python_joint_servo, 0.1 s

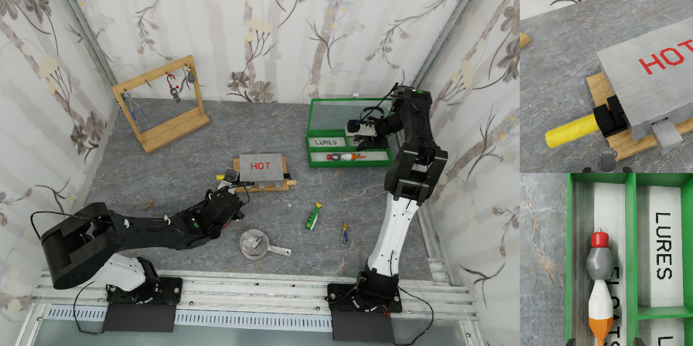R joints -13 138 131 -83 -29 -109, 472 -331 107, 10 47 -88, 99 6 14, 32. L joints -56 81 28 19 -40 -14, 283 88 107, 88 -16 -44, -26 -95 -18, 18. Camera -149 -6 903, 53 0 -85, 3 -100 1
right.servo_j([-0.228, 2.410, 2.286, -1.445, -0.501, -1.896])
right.gripper.move(0.032)
left.servo_j([-0.969, 1.406, 0.492, 0.324, -0.693, -0.239])
left.gripper.move(0.018)

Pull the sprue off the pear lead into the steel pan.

right.gripper.move(0.031)
left.servo_j([-1.053, 1.343, 0.484, 0.246, -0.657, -0.306])
left.gripper.move(0.000)
